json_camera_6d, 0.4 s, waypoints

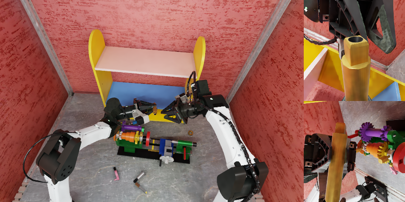R 58 59 706, -84 21 50, 48 74 48, 29. L 11 29 744, 98 -19 4, 16 91 39, 18. Camera 882, 3 -66 -75
{"right": {"position": [0.058, 0.059, 0.706], "rotation": [0.269, -0.639, 0.721, 0.476, 0.739, 0.477], "gripper": 0.029}, "left": {"position": [0.011, 0.029, 0.744], "rotation": [0.108, 0.381, -0.918, 0.158, 0.906, 0.394], "gripper": 0.018}}

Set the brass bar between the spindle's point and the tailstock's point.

{"right": {"position": [0.058, 0.059, 0.707], "rotation": [0.270, -0.638, 0.721, 0.478, 0.739, 0.475], "gripper": 0.028}, "left": {"position": [-0.051, 0.015, 0.765], "rotation": [0.325, -0.034, -0.945, 0.282, 0.957, 0.063], "gripper": 0.000}}
